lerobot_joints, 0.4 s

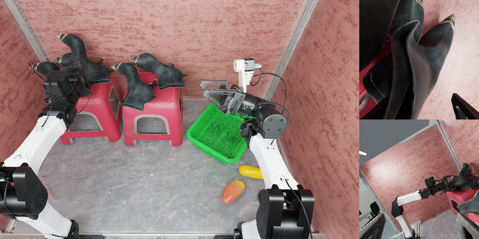R joints -1 84 70 78 -70 93, 304 -147 500, 17 94 29, 88 -1 -48, 94. L joints -1 94 84 4 -5 -97, 534 307 368, 99 7 -11, 10 11 99, 80. Camera -121 -69 891, 63 -1 -78, 0 -100 1
{"right_j1.pos": -1.2, "right_j2.pos": 83.6, "right_j3.pos": 70.4, "right_j4.pos": 77.6, "right_j5.pos": -69.9, "right_j6.pos": 93.0, "right_grip.pos": 99, "left_j1.pos": -1.3, "left_j2.pos": 94.3, "left_j3.pos": 84.1, "left_j4.pos": 4.4, "left_j5.pos": -4.6, "left_j6.pos": -96.8, "left_grip.pos": 85}

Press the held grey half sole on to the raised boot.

{"right_j1.pos": -1.2, "right_j2.pos": 83.6, "right_j3.pos": 70.4, "right_j4.pos": 77.6, "right_j5.pos": -69.9, "right_j6.pos": 93.0, "right_grip.pos": 100, "left_j1.pos": -2.1, "left_j2.pos": 94.7, "left_j3.pos": 84.8, "left_j4.pos": 0.1, "left_j5.pos": -6.6, "left_j6.pos": -91.7, "left_grip.pos": 98}
